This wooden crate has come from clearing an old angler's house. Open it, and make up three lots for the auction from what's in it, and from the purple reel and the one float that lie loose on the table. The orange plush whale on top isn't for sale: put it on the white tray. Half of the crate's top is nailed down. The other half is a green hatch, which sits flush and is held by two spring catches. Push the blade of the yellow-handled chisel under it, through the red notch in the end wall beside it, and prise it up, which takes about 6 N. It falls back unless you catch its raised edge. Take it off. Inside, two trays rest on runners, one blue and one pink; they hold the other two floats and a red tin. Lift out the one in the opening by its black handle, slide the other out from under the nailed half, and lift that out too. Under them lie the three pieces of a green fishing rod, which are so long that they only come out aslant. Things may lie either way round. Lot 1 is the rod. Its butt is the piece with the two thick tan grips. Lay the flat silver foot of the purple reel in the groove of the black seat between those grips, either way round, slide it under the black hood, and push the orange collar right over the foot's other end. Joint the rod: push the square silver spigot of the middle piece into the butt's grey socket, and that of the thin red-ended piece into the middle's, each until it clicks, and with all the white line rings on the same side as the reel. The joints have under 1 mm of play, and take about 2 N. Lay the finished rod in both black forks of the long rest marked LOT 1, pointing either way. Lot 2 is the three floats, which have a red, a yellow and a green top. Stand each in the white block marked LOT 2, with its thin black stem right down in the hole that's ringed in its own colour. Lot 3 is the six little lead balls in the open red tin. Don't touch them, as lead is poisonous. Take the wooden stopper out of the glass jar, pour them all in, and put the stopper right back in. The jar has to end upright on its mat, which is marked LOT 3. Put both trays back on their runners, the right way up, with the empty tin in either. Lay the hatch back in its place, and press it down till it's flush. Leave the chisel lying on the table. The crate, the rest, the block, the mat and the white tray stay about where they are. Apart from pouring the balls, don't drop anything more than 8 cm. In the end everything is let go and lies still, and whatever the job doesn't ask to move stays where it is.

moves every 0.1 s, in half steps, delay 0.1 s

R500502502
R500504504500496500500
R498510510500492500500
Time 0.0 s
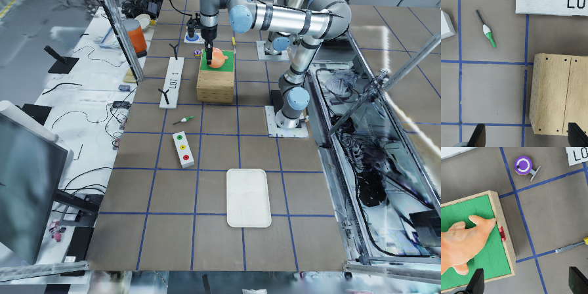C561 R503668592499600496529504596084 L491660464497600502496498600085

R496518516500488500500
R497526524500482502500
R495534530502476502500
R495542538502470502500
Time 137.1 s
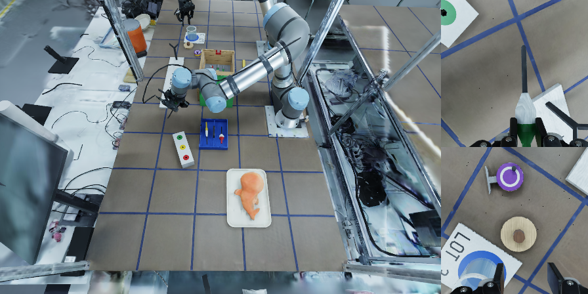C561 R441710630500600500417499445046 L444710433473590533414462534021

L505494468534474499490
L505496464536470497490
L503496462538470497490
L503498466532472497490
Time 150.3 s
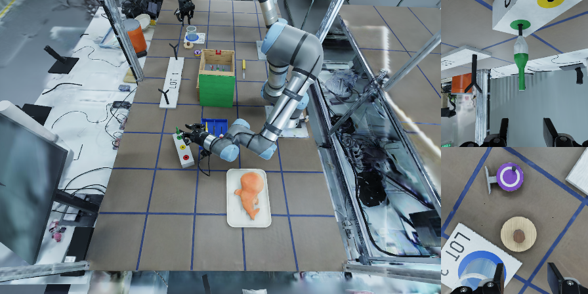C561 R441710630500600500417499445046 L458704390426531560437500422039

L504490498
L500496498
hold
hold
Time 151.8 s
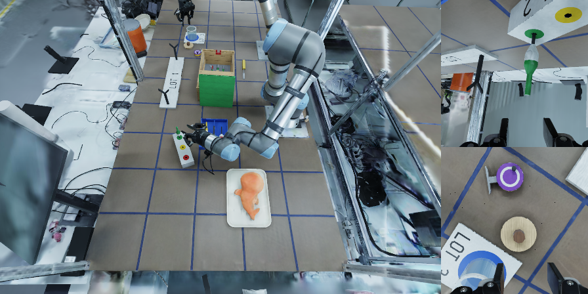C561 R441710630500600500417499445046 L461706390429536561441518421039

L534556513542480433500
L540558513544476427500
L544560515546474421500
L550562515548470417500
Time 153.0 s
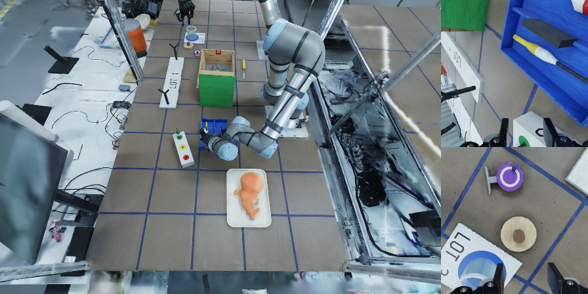C561 R441710630500600500417499445046 L480728394457562565530578445039

L582542514527454403500
L582538512523454405500
L582534512520456409500
L580528510516458414500
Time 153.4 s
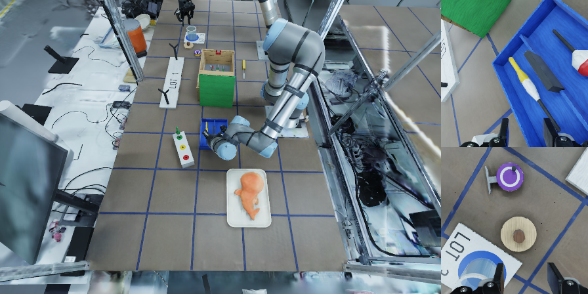C561 R441710630500600500417499445046 L490734396471569567568564464039

L578524510514458418500
L574520508510460422500
L570516508508464428500
L564514506504466434500
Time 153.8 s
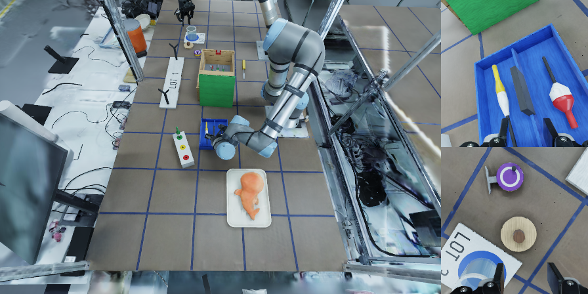C561 R441710630500600500417499445046 L499737397484573567591537481039

L558510504502470442500
L550508505501474450500
L542506503501478458500
L534504503501484466500
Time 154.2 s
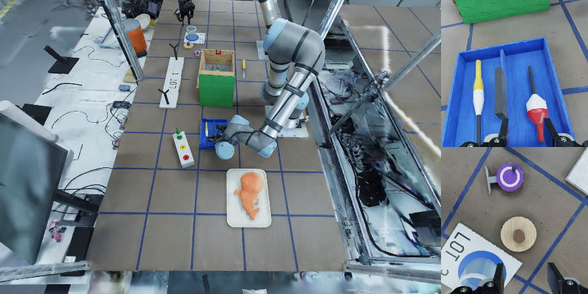C561 R441710630500600500417499445046 L506739397494574567599513494039

L524502501501488476500
L516500502500494484500
L508500502500496492500
L504500502
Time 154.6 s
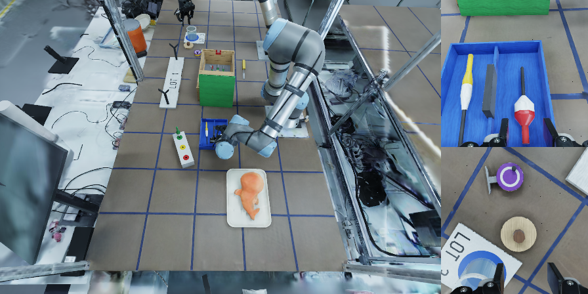C561 R441710630500600500417499445046 L509739397499575566600502500039

hold
hold
hold
hold
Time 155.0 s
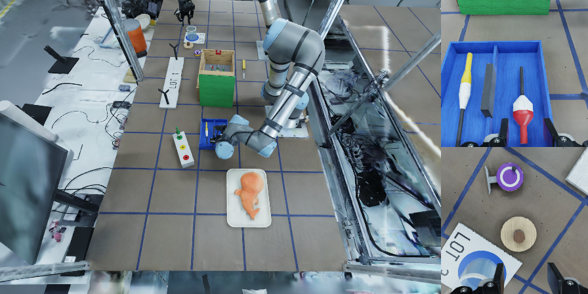C561 R441710630500600500417499445046 L510739397499575566600501500039

L500508504500500500482
L500516504500500500482
L498522504500500500482
L498528504
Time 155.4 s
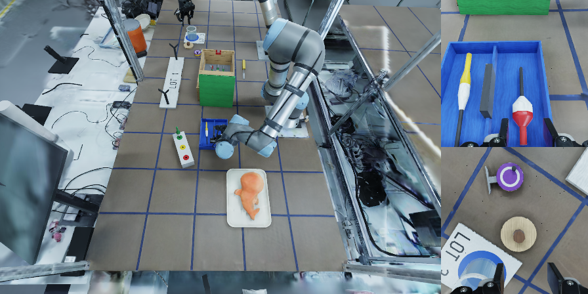C561 R441710630500600500417499445046 L510740398499575566600500500034

L498528504500500500491
L498528502
L498522502
L498520502
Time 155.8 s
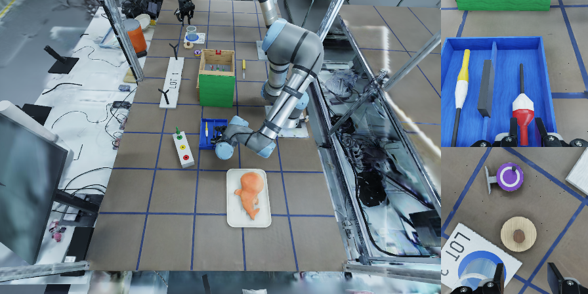C561 R441710630500600500417499445046 L510743398500575566600500500021

L498518502
L498518502
L498518500
L498516500
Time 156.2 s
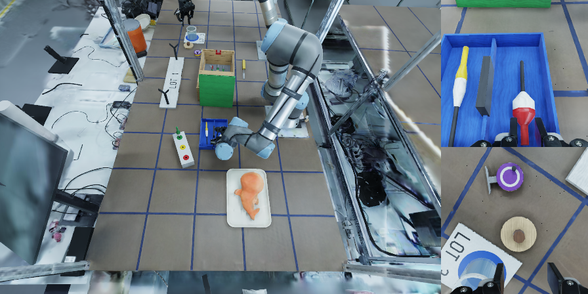C561 R441710630500600500417499445046 L510745398500575566600500500021

L498514500
L500514500
L500514500
L500512500
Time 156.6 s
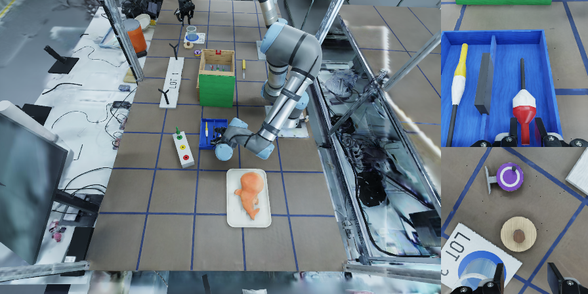C561 R441710630500600500417499445046 L510746398500575566600500500021

L500512500
L498512500
L498510500
L498510500
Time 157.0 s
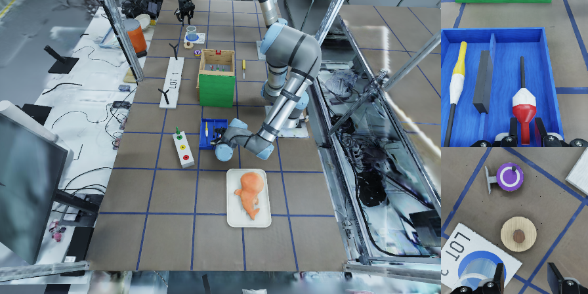C561 R441710630500600500417499445046 L510748398500575566600500500021

L498510500
L500510500
L500510500
L500510500
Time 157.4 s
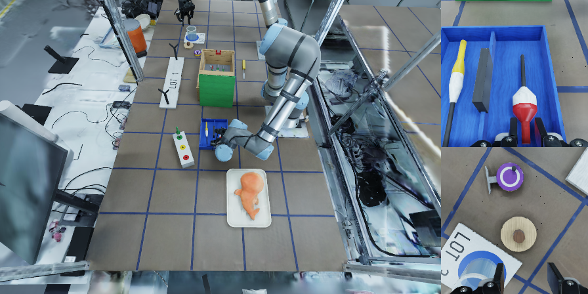C561 R441710630500600500417499445046 L510749398500575566600500500021

L500510498
L500510498
L500510498
L500508498
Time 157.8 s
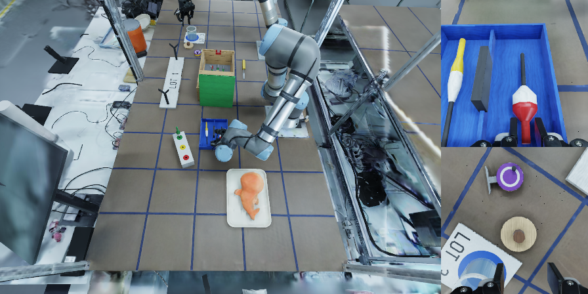C561 R441710630500600500417499445046 L510749398500575566600500500021

L500506500
L500504500
hold
hold
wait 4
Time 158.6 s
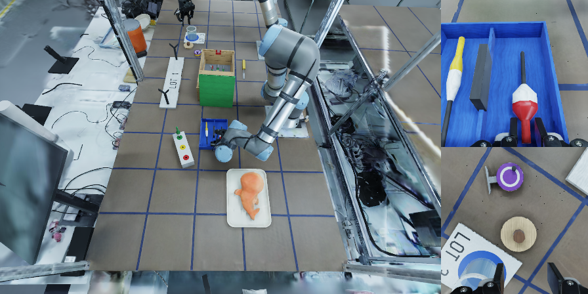C561 R441710630500600500417499445046 L510750398500575566600500500021

hold
L500500498500502500479
L500500500500502500479
L500500500500502500479
L500498500
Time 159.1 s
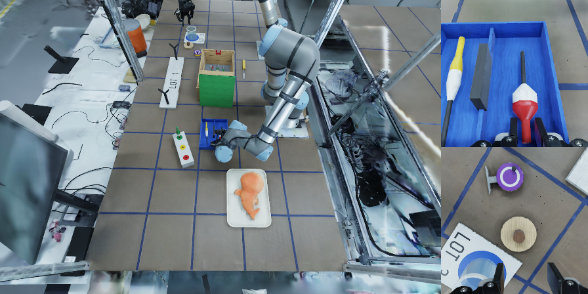C561 R441710630500600500417499445046 L510750398500575566600501500016

L500498500500500500489
L500500500500500500492
L500500500500500500492
L498500500500500500492
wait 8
L500460500
L500422500
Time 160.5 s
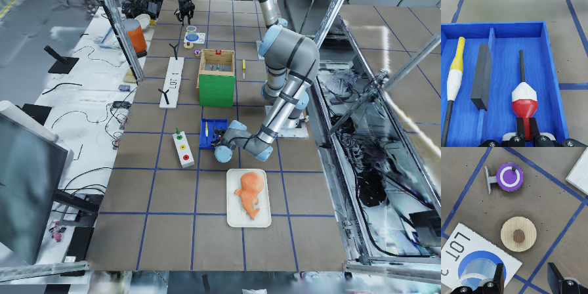C561 R441710630500600500417499445046 L509750398500575566600500500009

L492376500
L486342498
L474324495494504504492
L478360497494504504492
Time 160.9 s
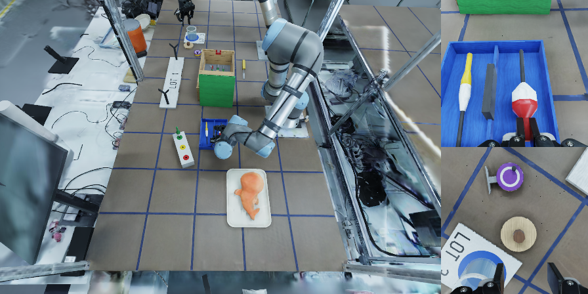C561 R441710630500600500417499445046 L509738398500575567600500500009

L472356493490506506492
L464374485480514515492
L453382475471520521492
L449400467461526527492
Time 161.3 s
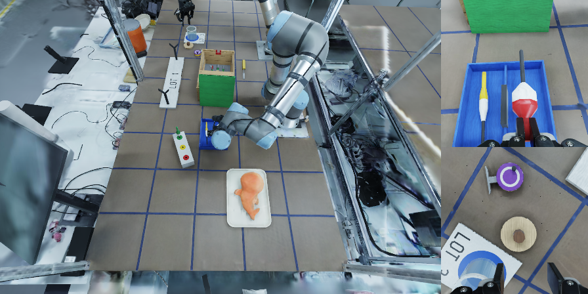C561 R441710630500600500417499445046 L505721397500577563600503497009

L445418463455530531492
L449438463457530529492
L453454465459528527492
L457464467463526525492
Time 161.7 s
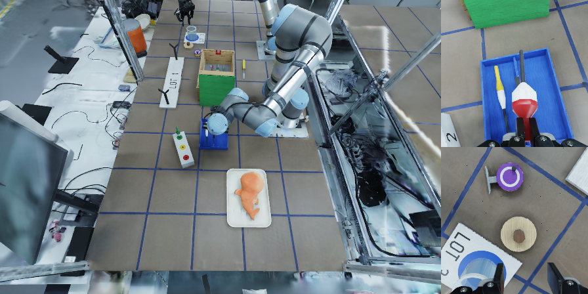C561 R441710630500600500417499445046 L499711393497587550598513484009

L459472467463524525492
L459478469465524525492
L461482471467522523492
L461486471467524523492
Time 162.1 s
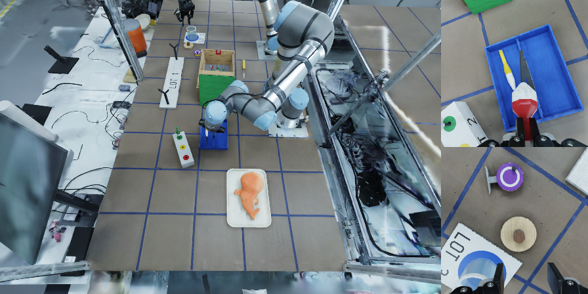C561 R441710630500600500417499445046 L494707389492593537594520471009

L461488471465524523492
L463490471467522523492
L463492471467522523492
L461494471465524523492
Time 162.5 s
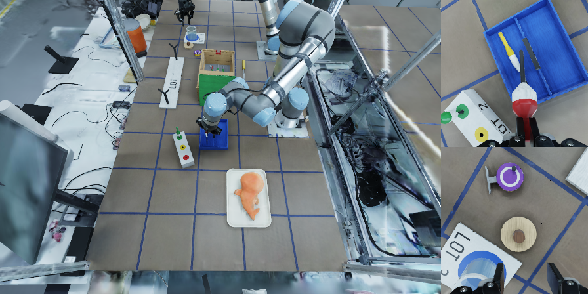C561 R441710630500600500417499445046 L489706386486596525588524460009

L463494473467522523492
L463496471467524523492
L461496471467524523492
L463496473467522521492
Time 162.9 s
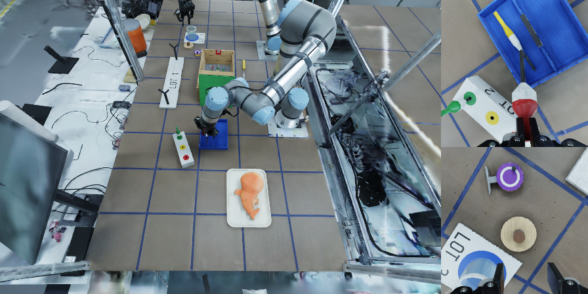C561 R441710630500600500417499445046 L484706382478597513582526448009

L463498471467522523492
L463498471467522523492
L463498473467522523492
L463500473467522523492
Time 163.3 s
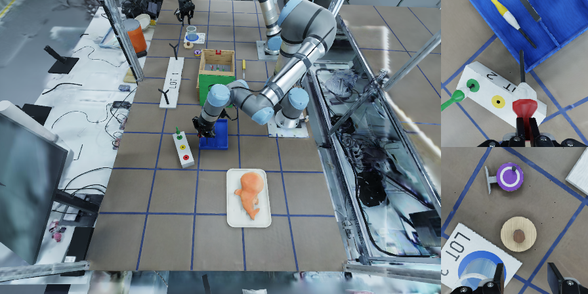C561 R441710630500600500417499445046 L480706379470595502574525438009

L461500473467522523492
L463502473467522521492
L463506473467522521492
L463508471467522523492
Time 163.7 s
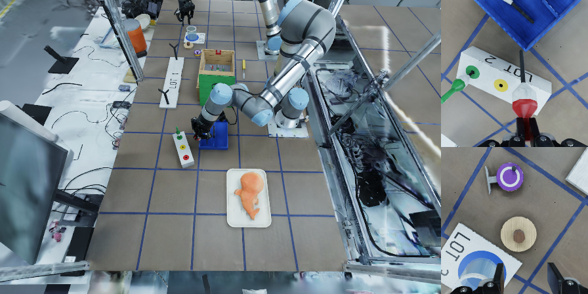C561 R441710630500600500417499445046 L475706376460592493565522428009

L463508473467522521492
L465510473469522521492
L467510477471520521492
L469510479472520519492
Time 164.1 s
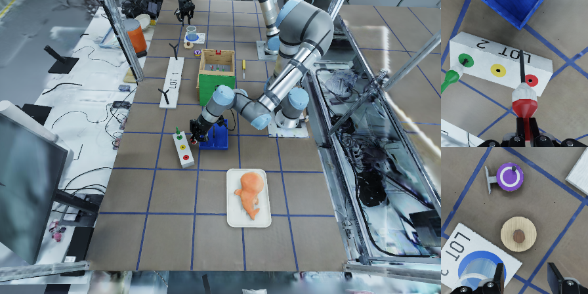C561 R441710630500600500417499445046 L470707372451586484557517419009

L471510481474518517492
L475512481476516515492
L478512483478514513492
L482512482482512512492
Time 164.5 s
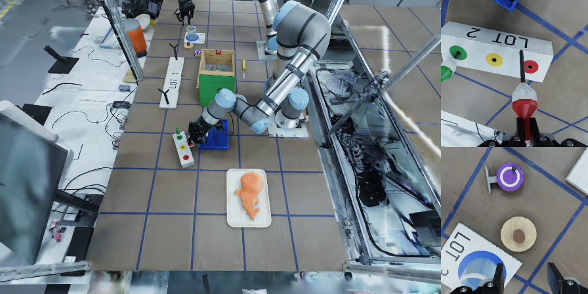C561 R441710630500600500417499445046 L467708370444580480549512414009

L484510484484510510492
L486510486486510510492
L486510488486508508492
L488508488488508508492
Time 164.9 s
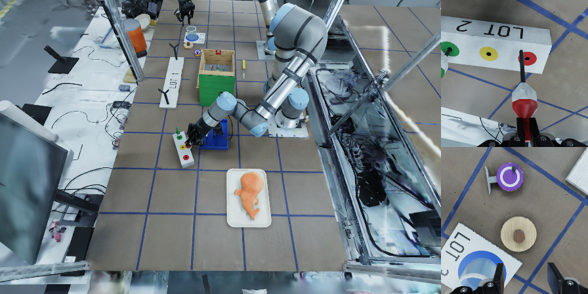C561 R441710630500600500417499445046 L464709368439576477544509411009

L490508490490506506492
L492506492490506506492
L494506492492506506492
L494506492492504506492
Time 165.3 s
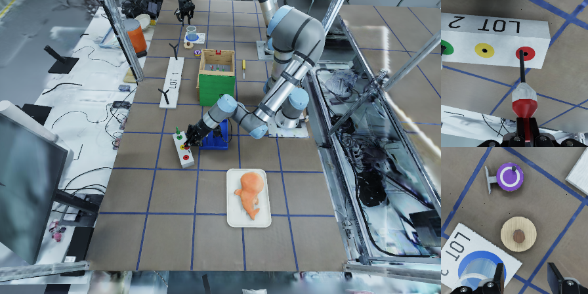C561 R441710630500600500417499445046 L463710367436573476542506409009

L494506492492504504492
L494504492492504504492
L494504494494504504492
L496504494494504504492
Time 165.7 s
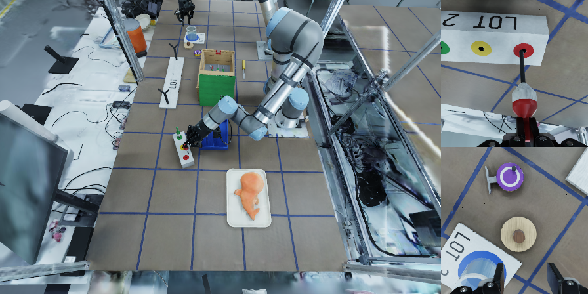C561 R441710630500600500417499445046 L462711366434571475540504408009

L496504494494504504492
L496504494494504504492
L496504494494504504492
L496504494494504502492
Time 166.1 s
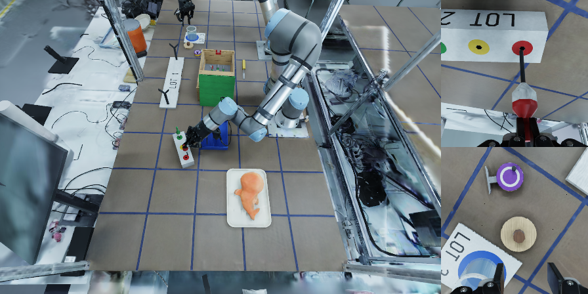C561 R441710630500600500417499445046 L461711366432569474538503408009

L496504494494504502492
L496504494494502502492
L496504494494502504492
L496504494
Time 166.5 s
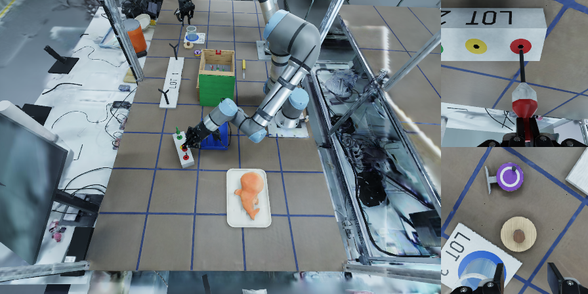C561 R441710630500600500417499445046 L460711365431568474537501407009

L498502496
hold
hold
hold
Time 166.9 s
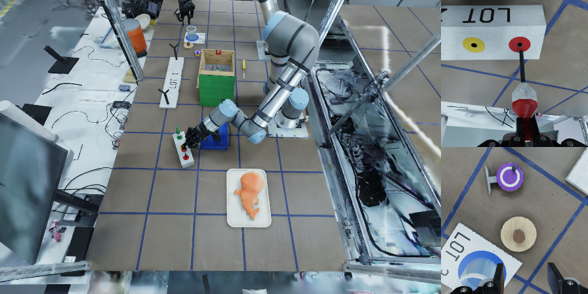C561 R441710630500600500417499445046 L460712365430566473536500407009

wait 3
L500502502
L500504502
L500506504
L500506504498500502492
L500508504
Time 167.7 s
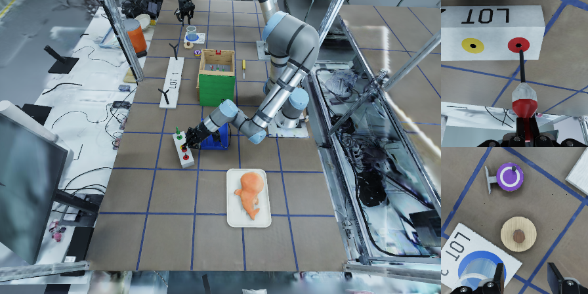C561 R441710630500600500417499445046 L460712365430566473536500407009

L498508504
L498506504
L498506504500500502492
L498506504500500504492
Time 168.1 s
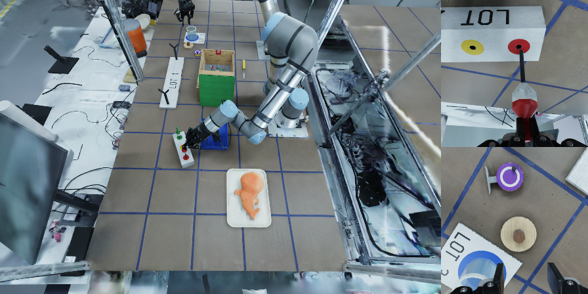C561 R441710630500600500417499445046 L460713365430565472536499407009

L498508504
L498508506
L500508504498500502492
L500508504
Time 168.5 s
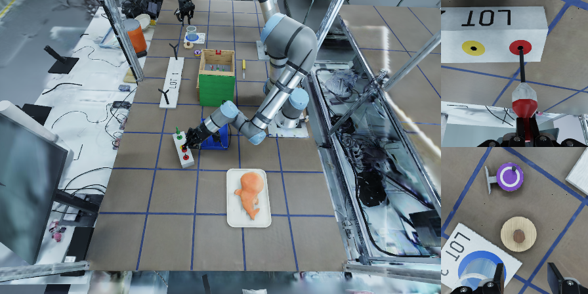C561 R441710630500600500417499445046 L460714366429564472536500407009

L500508504
L500506504
L498506502
L498506502
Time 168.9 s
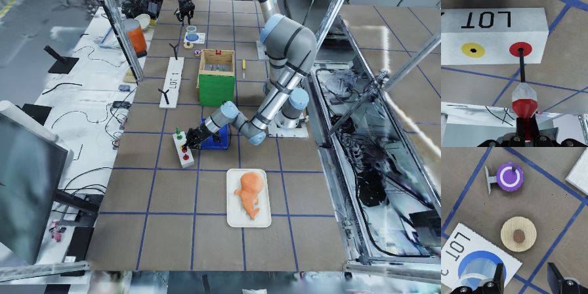C561 R441710630500600500417499445046 L460715366428564472536499407009

L498506502
L498506502
L498506502
L500506502
